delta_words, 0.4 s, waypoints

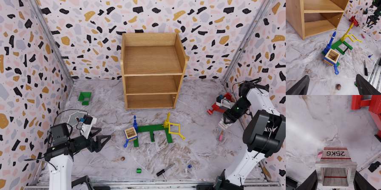R 487 763 468, -6 100 -1, 81 6 59, 55. L -168 690 342, 72 38 58, 69 -35 -63, 76. Camera 883, 1 77 64, 100 -2 0

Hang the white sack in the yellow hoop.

R left 168 up 43 near 9 tipnear 1 ccw 23 tipleft 1 close 12 L right 0 open 1
